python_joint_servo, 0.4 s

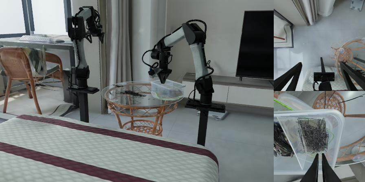R joints 58 108 81 -62 0 -88, 184 -105 68, 1 0 -100, 56 83 0, 9. L joints 13 77 97 -84 6 11, 273 446 300, 44 -1 -90, 1 -100 1, 94. Camera -1223 -476 447, 89 35 -29, 37 -93 1
right.servo_j([1.013, 1.891, 1.405, -1.085, 0.005, -1.532])
right.gripper.move(0.009)
left.servo_j([0.231, 1.346, 1.693, -1.471, 0.108, 0.192])
left.gripper.move(0.094)

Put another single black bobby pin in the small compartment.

right.servo_j([1.233, 1.794, 1.540, -1.325, 0.006, -1.227])
right.gripper.move(0.016)
